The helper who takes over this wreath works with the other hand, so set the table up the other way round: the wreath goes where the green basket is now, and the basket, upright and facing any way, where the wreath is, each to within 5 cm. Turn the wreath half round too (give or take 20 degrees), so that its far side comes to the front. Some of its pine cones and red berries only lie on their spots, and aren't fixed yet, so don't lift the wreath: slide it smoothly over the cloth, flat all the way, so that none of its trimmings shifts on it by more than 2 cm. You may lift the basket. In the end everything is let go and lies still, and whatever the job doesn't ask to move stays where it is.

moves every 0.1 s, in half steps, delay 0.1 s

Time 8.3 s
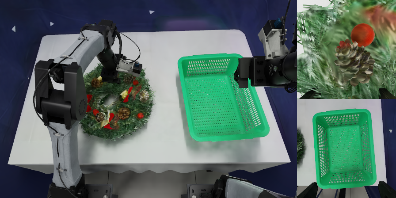C564 R568613322499590543600502500092 L473676361522598499477504403069

L559526473492532500500
L543526476490522501504
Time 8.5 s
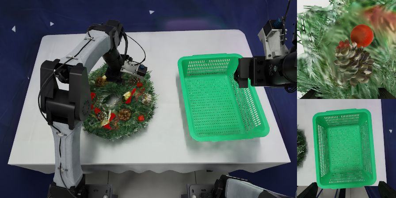C564 R568613322499590543600502500092 L477676360522598498469505405068

L533528476490516501500
L531526476490512501500
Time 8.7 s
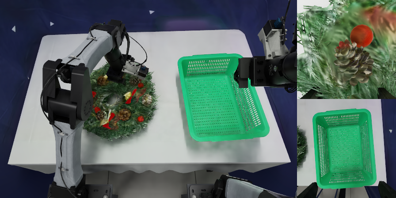C564 R568613322499590543600502500092 L478676360521598497466505406067

L529526476490512501500
L529528476490512501500
